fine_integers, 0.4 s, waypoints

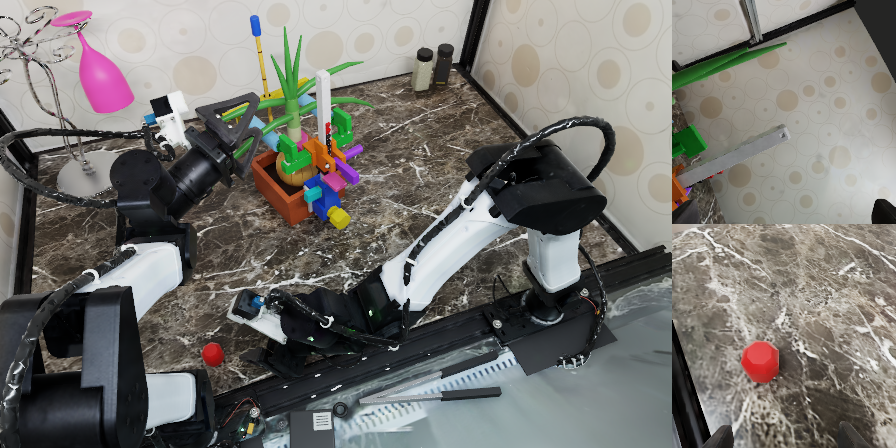R 93 186 60, 45 72 -53, 86 -52 3, 60. L 291 103 319, 46 -85 24, -41 3 91, 94. Camera -237 166 730, 59 -21 -78, -34 -94 0
9342,18569,6005,-20892,-12042,-11830,5955,29105,10289,31858,13606,952,7173,9439

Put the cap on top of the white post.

8612,20777,4685,-20795,-11553,-11976,5840,28064,10204,31755,12834,2506,5771,9476
